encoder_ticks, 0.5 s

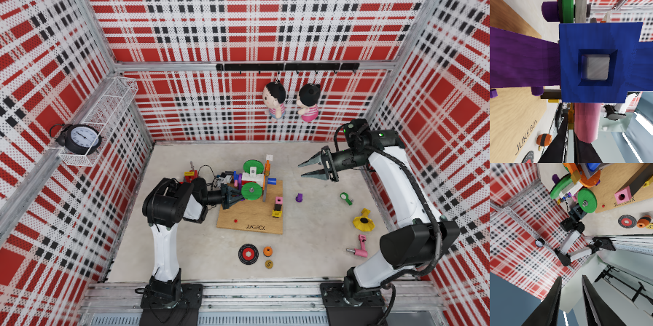R joints 5 92 101 -85 -62 55, 285 -130 348, 4 89 -46, -65 -33 -69, 30. L joints -13 121 41 76 70 -85, 341 61 119, 12 -99 -3, 0 -3 100, 9. Camera -126 56 880, 64 0 -77, -1 -100 0
2102,3090,3199,1080,1343,2674,30,1899,3420,2510,2907,2843,1083,9

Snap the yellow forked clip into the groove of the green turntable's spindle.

2102,3090,3199,1080,1343,2674,31,1907,3413,2500,2909,2851,1086,17
